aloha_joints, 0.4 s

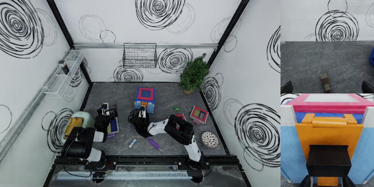R joints 60 123 64 21 64 34, 359 24 78, 96 -13 -26, -14 -99 0, 45. L joints -3 85 10 67 1 -2, 360 285 133, 99 -5 -16, -4 -100 4, 94. Camera -126 52 888, 64 0 -77, 0 -100 1
[-0.058, 1.479, 0.172, 1.166, 0.010, -0.027, 1.00, 1.048, 2.143, 1.119, 0.361, 1.109, 0.592, 0.48]

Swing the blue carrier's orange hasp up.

[-0.058, 1.479, 0.172, 1.166, 0.010, -0.027, 1.00, 1.048, 2.138, 1.114, 0.361, 1.113, 0.593, 0.47]
